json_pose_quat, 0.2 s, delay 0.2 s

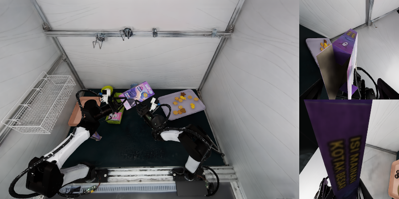R 347 20 318, 68 63 38, 40 11 -91, 26. L 338 95 339, 58 -82 -3, -32 -27 91, 88. Camera -125 -41 927, 63 -2 -78, -2 -100 1
{"right": {"position": [0.347, 0.020, 0.318], "rotation": [0.725, -0.530, 0.174, -0.404], "gripper": 0.026}, "left": {"position": [0.338, 0.095, 0.339], "rotation": [0.602, 0.716, 0.067, 0.348], "gripper": 0.088}}

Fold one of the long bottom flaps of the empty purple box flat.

{"right": {"position": [0.348, 0.020, 0.318], "rotation": [0.724, -0.529, 0.177, -0.406], "gripper": 0.021}, "left": {"position": [0.330, 0.090, 0.371], "rotation": [0.603, 0.714, 0.075, 0.347]}}
